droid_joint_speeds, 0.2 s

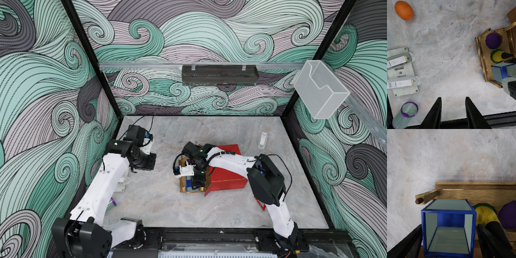R joints 52 123 95 -53 -14 -43, 247 74 61, -8 28 -96, 99 10 -5, 77. L joints -8 70 67 -67 0 1, 259 270 201, 34 -5 -94, -14 -99 0, 34. Camera -122 68 884, 65 1 -76, 1 -100 0

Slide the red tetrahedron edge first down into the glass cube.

[-0.05, -0.39, -0.04, -0.09, 0.00, 0.20, 0.17, 0.00, 0.00, 0.00, 0.00, 0.00, 0.00, 0.63]
